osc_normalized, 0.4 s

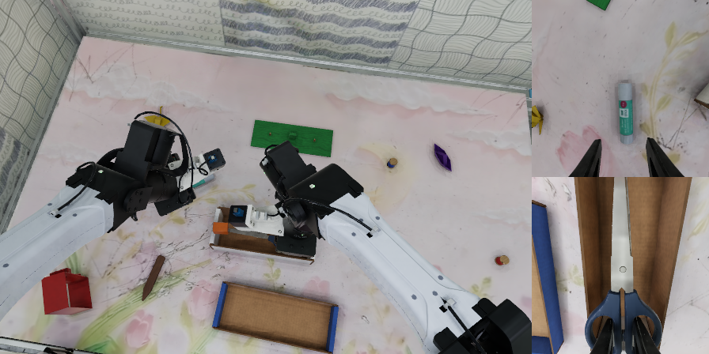R 301 -14 75, -5 14 -99, 100 3 -4, 18. L 379 202 73, 42 -16 -90, -80 -54 -27, 42. Camera 150 12 767, 35 4 -94, 15 -99 1

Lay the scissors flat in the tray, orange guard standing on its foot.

[0.000, -0.007, -0.001, -0.008, 0.000, 0.001, 0.74, 0.004, 0.001, -0.001, -0.001, 0.000, 0.003, 0.05]
